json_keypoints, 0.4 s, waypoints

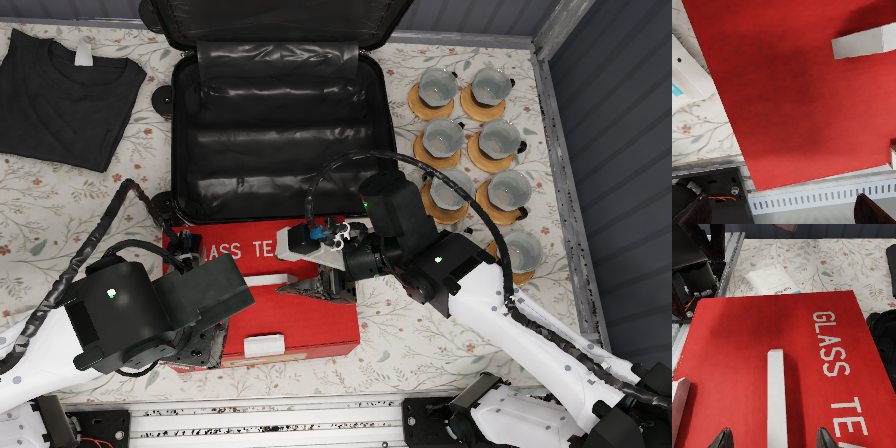R 195 -17 188, -4 88 -48, 100 3 -4, 44. L 116 116 190, 12 -1 -99, -18 -98 -1, 79. Camera 1 7 886, 35 -13 -93, -4 -99 12
{"right": {"points": [200.4, -122.5, 245.6, 162.9, -18.1, 189.7, 227.1, -16.2, 187.0]}, "left": {"points": [102.3, 116.9, 309.5, 107.5, 66.7, 189.9, 125.2, 164.3, 190.8]}}

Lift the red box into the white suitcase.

{"right": {"points": [199.7, -118.9, 251.1, 161.0, -13.6, 197.4, 226.0, -10.2, 196.6]}, "left": {"points": [117.6, 204.0, 321.4, 124.9, 148.6, 204.1, 158.7, 242.5, 204.2]}}
